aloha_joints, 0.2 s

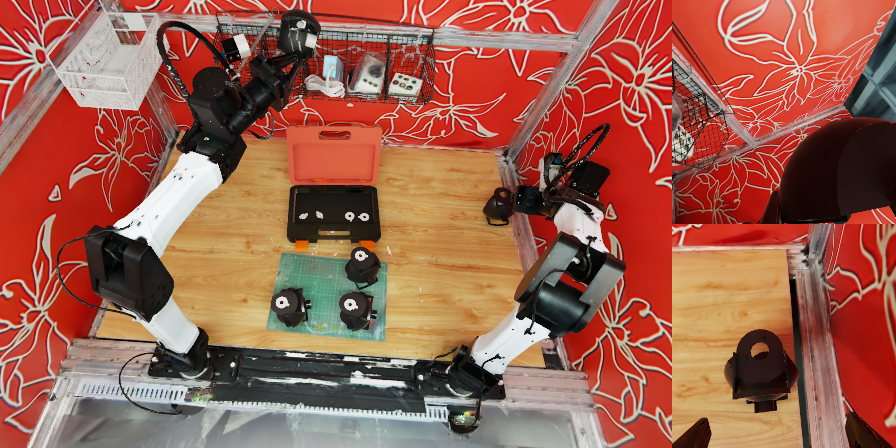R joints -30 101 76 -25 -19 -22, 430 -497 164, 70 -4 -72, -4 -100 1, 78. L joints -19 94 89 20 21 -76, 465 90 494, 75 -62 25, -38 -10 92, 5. Camera -153 -9 897, 54 1 -84, 6 -100 2
[-0.325, 1.640, 1.559, 0.347, 0.363, -1.335, 0.05, -0.529, 1.755, 1.326, -0.431, -0.340, -0.375, 0.81]

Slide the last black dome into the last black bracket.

[-0.325, 1.640, 1.559, 0.347, 0.363, -1.335, 0.00, -0.520, 1.783, 1.300, -0.495, -0.350, -0.451, 0.81]
